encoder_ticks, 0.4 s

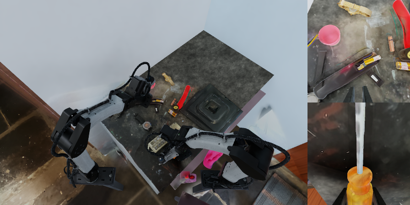R joints 60 91 47 -47 0 -61, 117 -102 23, -1 -1 -100, 85 52 -2, 31. L joints -33 99 67 -17 1 -1, 382 57 120, 53 -37 -77, -54 -84 3, 11. Camera -107 -3 936, 49 3 -87, 3 -100 -2
2734,3081,2579,1516,2045,1352,31,1671,3180,2805,1856,2057,2032,11

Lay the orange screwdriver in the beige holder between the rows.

2725,3038,2675,1384,2046,1341,16,1671,3180,2805,1856,2057,2032,11
